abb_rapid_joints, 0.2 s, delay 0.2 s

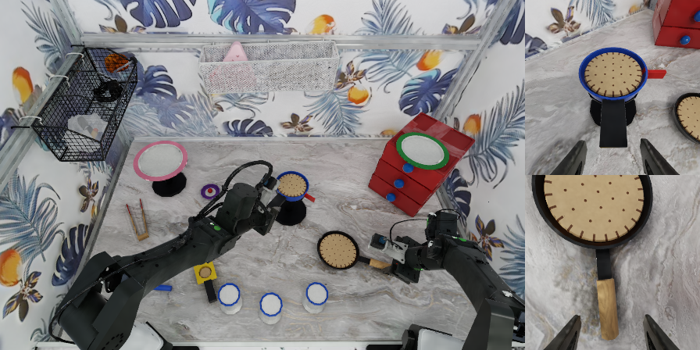R joints -15 71 36 -41 -25 -80, 235 -297 50, 33 34 -88, 90 -40 18, 59. L joints -38 86 51 3 1 0, 348 30 159, 66 -53 -53, -63 -78 0, 52. Camera -116 58 874, 62 -1 -78, -1 -100 1
T_ROB_R: MoveAbsJ [-15.0,70.8,36.0,-40.9,-24.7,-80.5], vmax, fine, tool0;
T_ROB_R: g_MoveTo 58.5;
T_ROB_L: MoveAbsJ [-37.5,85.9,51.3,3.1,1.0,0.3], vmax, fine, tool0;
T_ROB_L: g_MoveTo 51.8;

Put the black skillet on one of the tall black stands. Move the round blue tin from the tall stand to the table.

T_ROB_R: MoveAbsJ [-12.9,79.6,38.5,-40.7,-25.4,-81.0], vmax, fine, tool0;
T_ROB_R: g_MoveTo 58.0;
T_ROB_L: MoveAbsJ [-37.5,90.2,54.1,3.1,0.9,0.5], vmax, fine, tool0;
T_ROB_L: g_MoveTo 51.5;
